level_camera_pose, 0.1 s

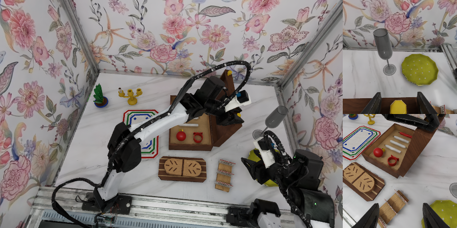R 295 658 246, -40 58 71, 87 -1 50, 56. L 271 621 397, 91 42 -3, -4 0 -100, 46. Camera 899, 1 84 54, 100 -2 0
R574664311460558571587499550056 L568655349591542497496500400046

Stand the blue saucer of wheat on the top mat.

R574665311460558571587499550056 L563653349591542497496500400054
